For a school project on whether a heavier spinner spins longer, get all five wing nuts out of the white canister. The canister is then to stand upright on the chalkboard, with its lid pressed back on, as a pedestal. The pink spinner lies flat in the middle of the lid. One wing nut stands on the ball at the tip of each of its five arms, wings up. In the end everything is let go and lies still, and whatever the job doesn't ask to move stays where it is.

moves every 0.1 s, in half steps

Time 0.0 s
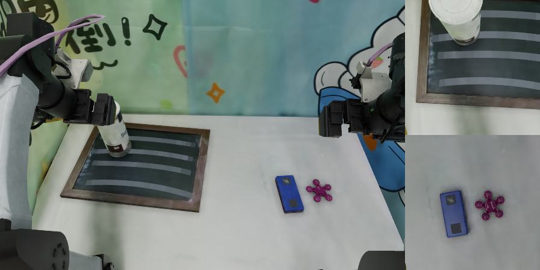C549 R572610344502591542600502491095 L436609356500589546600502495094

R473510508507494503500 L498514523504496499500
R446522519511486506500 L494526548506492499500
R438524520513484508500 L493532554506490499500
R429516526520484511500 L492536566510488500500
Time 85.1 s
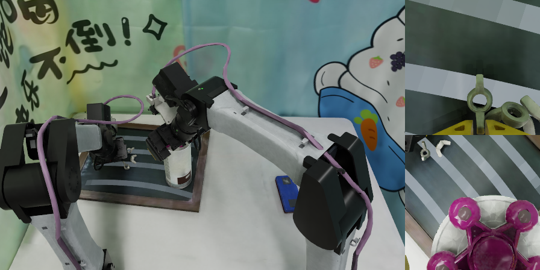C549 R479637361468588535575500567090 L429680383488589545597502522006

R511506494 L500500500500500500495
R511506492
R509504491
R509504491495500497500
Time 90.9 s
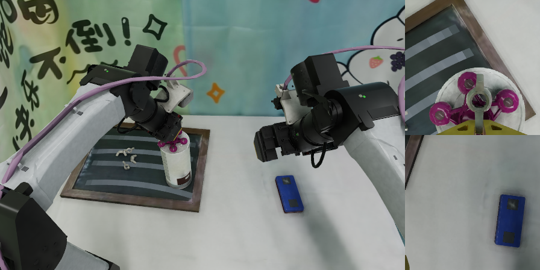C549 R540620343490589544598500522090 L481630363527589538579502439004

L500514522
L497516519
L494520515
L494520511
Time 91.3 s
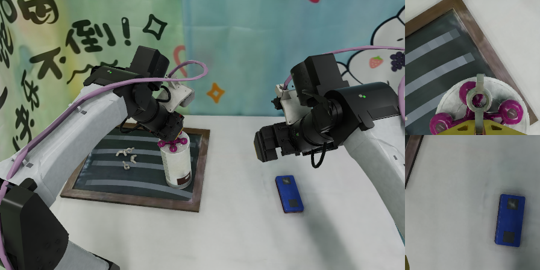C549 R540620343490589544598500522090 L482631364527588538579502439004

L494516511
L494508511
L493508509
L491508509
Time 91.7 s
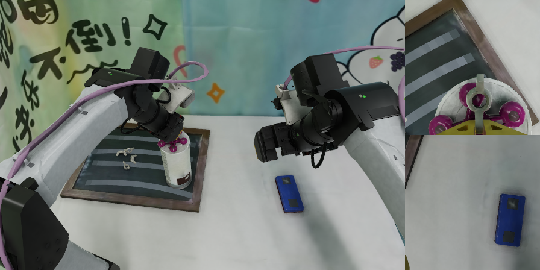C549 R540620343490589544598500522090 L482632365527588539579502439004

L491508508
L493508507
L497506505
hold
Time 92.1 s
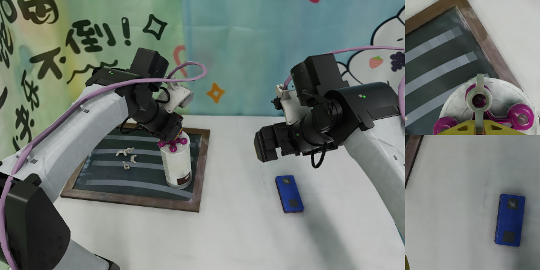C549 R540620343490589544598500522090 L481633366526589538580502440004

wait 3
L500502500
L500504500
hold
hold
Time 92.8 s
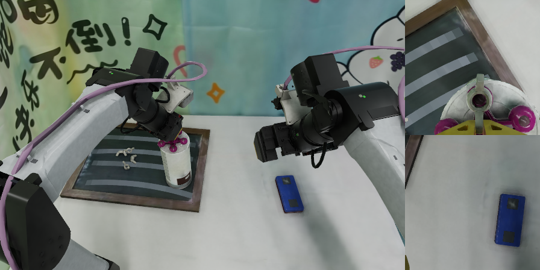C549 R540620343490589544598500522090 L481633366527588538580502440004

hold
hold
L500502498500500500514
L500500498500500500511
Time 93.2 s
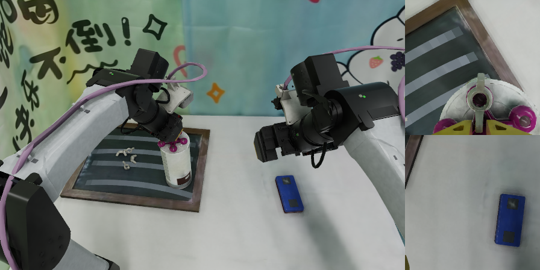C549 R540620343490589544598500522090 L481633366526589538580502440012

L500500500500500500506
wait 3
L497486496
L495474493
L492454489
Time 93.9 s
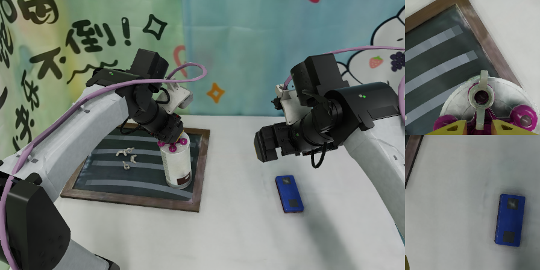C549 R540620343490589544598500522090 L481633365526589537580502440015

L490434485
L463440486502488500500
L437458484500474500500
L414490484498462500505
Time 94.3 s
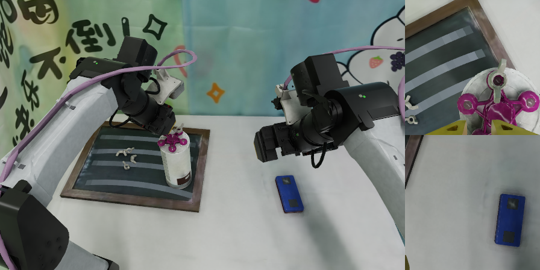C549 R540620343490589544598500522090 L475626365524588541585501447016

L409508486498456502505
L431518489499466504500
L437530498501464504500
L438536506503462504500
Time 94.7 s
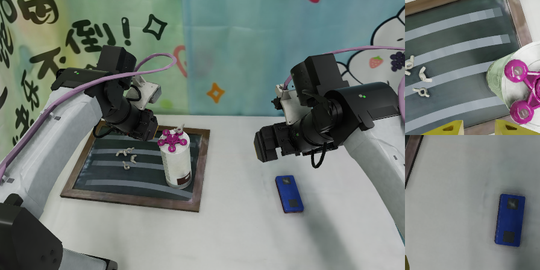C549 R540620343490589544598500522090 L464631363516590541593500464020

L444528505505466503500
L445532509507462503500
L447538513509458503500
L455534509509464503500
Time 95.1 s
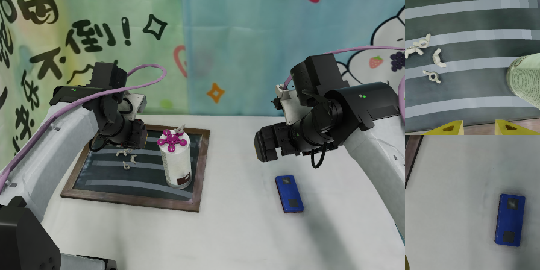C549 R540620343490589544598500522090 L456639363508590542598499482020

L456540513509460505500
L458544515511458504500
L462538514511462504500
L464544514511460504500
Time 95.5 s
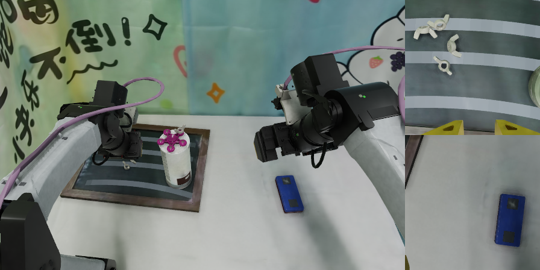C549 R540620343490589544598500522090 L451649363501591542600500499020

L466550518511456504500
L472542515511462504500
L476548514509460505500
L479546518509462507500
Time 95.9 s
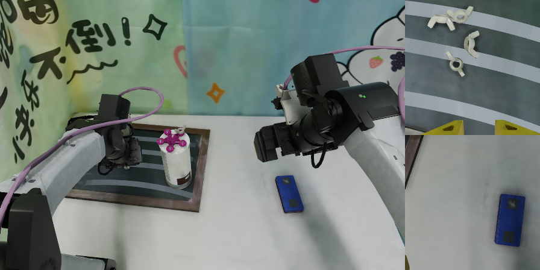C549 R540620343490589544598500522090 L447657363494590543599499516020

L480552515507462507500
L486534512505472505500
L490526512507476505500
L492520511507478505500
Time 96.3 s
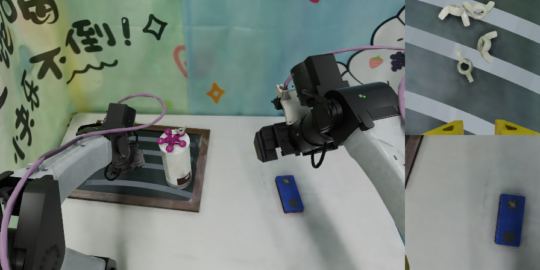C549 R540620343490589544598500522090 L445665364487590542595499532020

L493526507505480507500
L492526503501482508500
L490520504501484508500
L490516504503486508500
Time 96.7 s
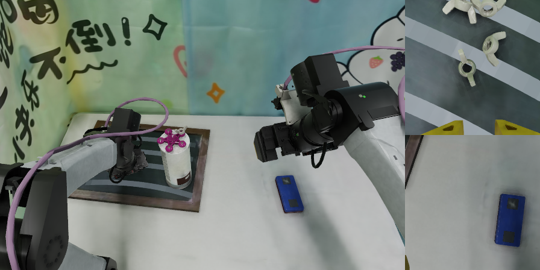C549 R540620343490589544598500522090 L445669365483589542592499539020

L492518501501488508500
L494520499501488508500
L494516499501490506500
L494510499501492508500
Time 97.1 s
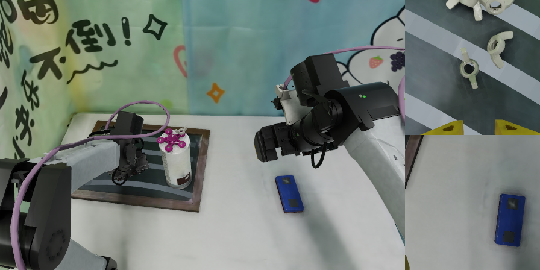C549 R540620343490589544598500522090 L445671365482589541590498543020

L494504501501496508500
L494502501499498508500
L494502499499498508500
L493502497499498508500
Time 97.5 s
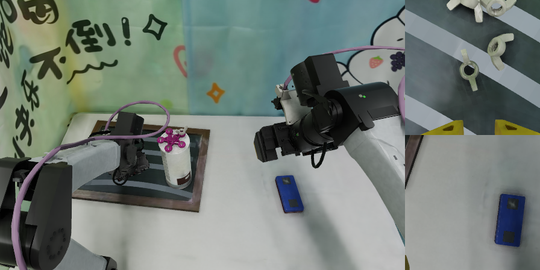C549 R540620343490589544598500522090 L445672365481589542590498545020

L493502497499498508500
L495502497499500506500
L495502497
L497502496
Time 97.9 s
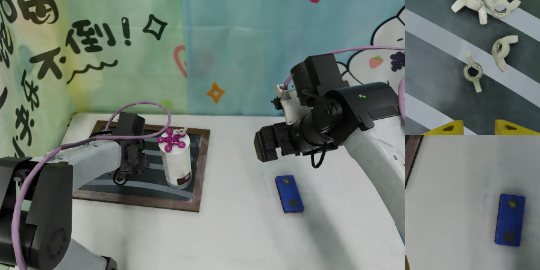C549 R540620343490589544598500522090 L444672365479588542589500545020

hold
hold
hold
hold
L495512507
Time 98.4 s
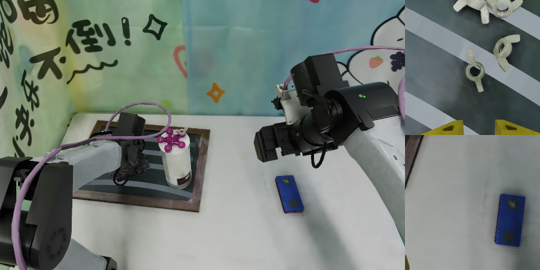C549 R540620343490589544598500522090 L444672365478588541589501545020

L492522513
L491528518
L491526520
L491514518
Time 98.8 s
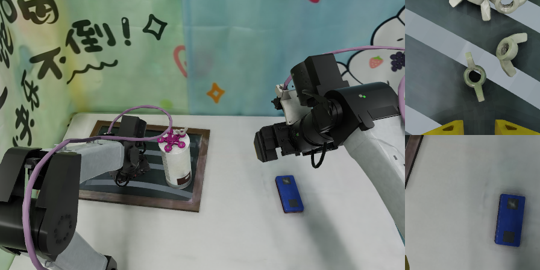C549 R540620343490589544598500522090 L443677366477589540589503545020

L491510520
L493508517
L493512517
L494514515
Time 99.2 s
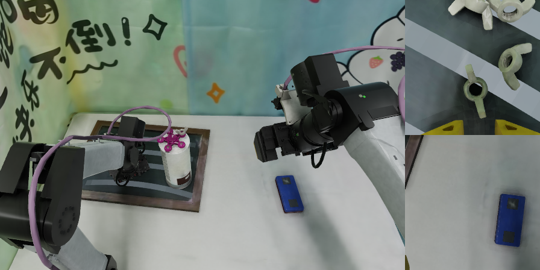C549 R540620343490589544598500522090 L442678368477588540589503545020

L494512515
L496508511
L497502509
L499500506
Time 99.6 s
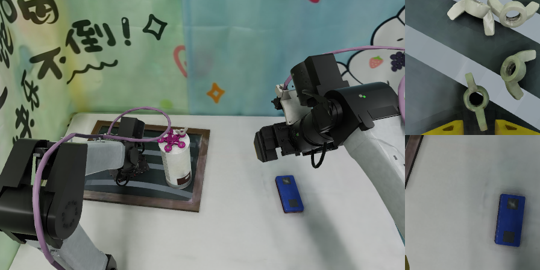C549 R540620343490589544598500522090 L442680369477588541589503545020

L501500504
L501500504
hold
hold
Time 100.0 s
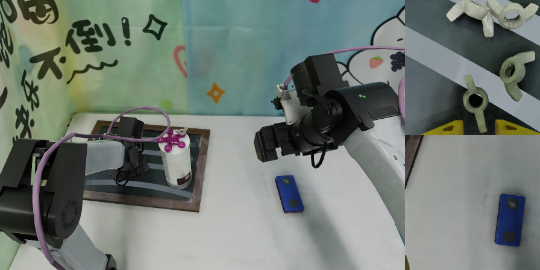C549 R540620343490589544598500522090 L442680369478588541589502545020

hold
hold
hold
hold
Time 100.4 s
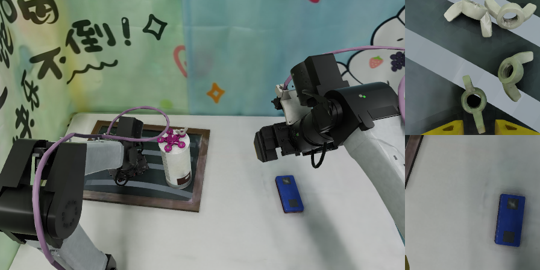C549 R540620343490589544598500522090 L442680370479589541590501544020

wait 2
L498500500500500500495
L498500502500500500495
L498500500500500500494
L500500502500500500494
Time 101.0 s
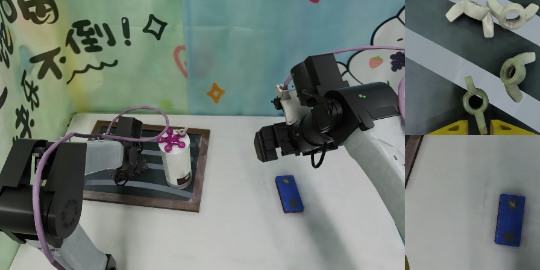C549 R540620343490589544598500522090 L442680370479589541590501544012

L500498502500500500495
L500498502500500500495
L500498502500500500495
L500498502500500500495
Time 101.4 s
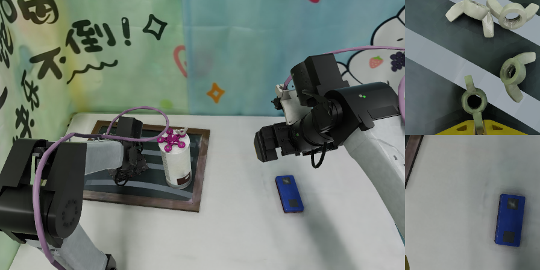C549 R540620343490589544598500522090 L442680370479589541590501544005

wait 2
L500498502500500500507
L502470502500508500500
L504442499500514500500
L508414499502528502500
L510396498504538501500
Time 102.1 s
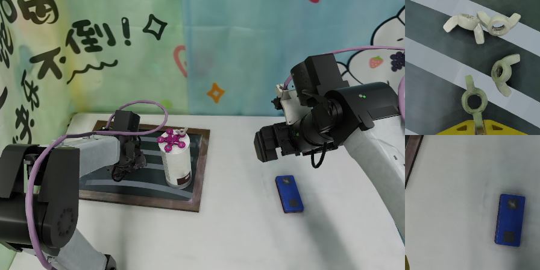C549 R540620343490589544598500522090 L442673370482589543593501537005

L515396493502546502500
L520404487496550501500
L527412479494554501500
L532412474494556501500
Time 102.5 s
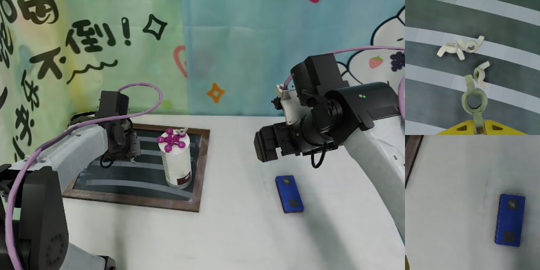C549 R540620343490589544598500522090 L444657371491588547599502516005

L538412472496556501500
L544412471496556501500
L548414470496556501500
L551416467496556501500
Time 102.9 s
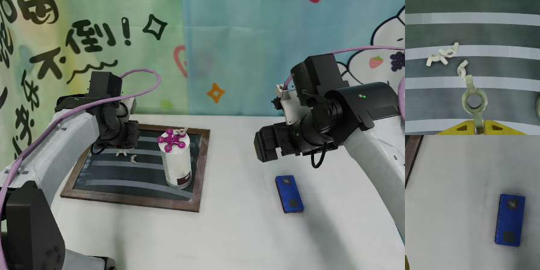C549 R540620343490589544598500522090 L449644370502588547600503491005

L557418464498556498500
L565420461498558498500
L572424458498558498500
L576428457498558498500
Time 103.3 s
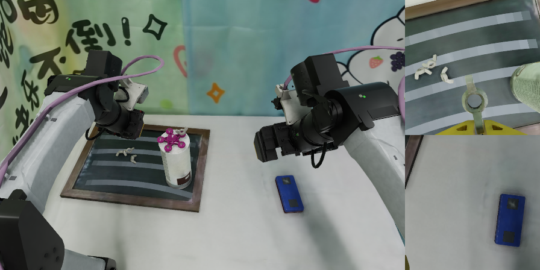C549 R540620343490589544598500522090 L458631367514588546594504465005

L565454461496548499500
L549482468496536499500
L536502472494526499500
L533504478495522497500
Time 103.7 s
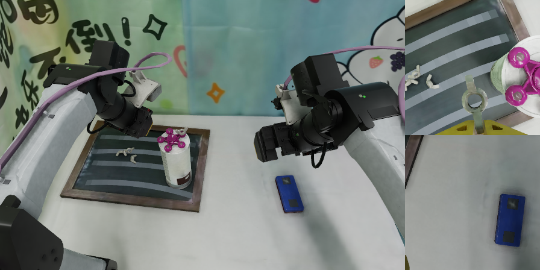C549 R540620343490589544598500522090 L464626363520589542586504450005

L532502483497520496500
L532500485497518496500
L530498487499518496500
L526498488499514496500
